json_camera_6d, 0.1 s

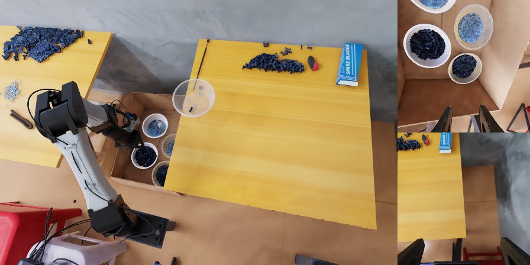R 453 28 373, 22 -11 97, 96 20 -19, 92. L -256 56 1016, 37 37 85, 93 -8 -36, 34. Camera 1221, -12 -36 -92
{"right": {"position": [0.453, 0.028, 0.373], "rotation": [0.171, -0.975, -0.145, 0.961, 0.198, -0.195], "gripper": 0.092}, "left": {"position": [-0.256, 0.056, 1.016], "rotation": [0.065, -0.925, 0.375, 0.928, -0.083, -0.364], "gripper": 0.034}}

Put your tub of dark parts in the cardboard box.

{"done": true}
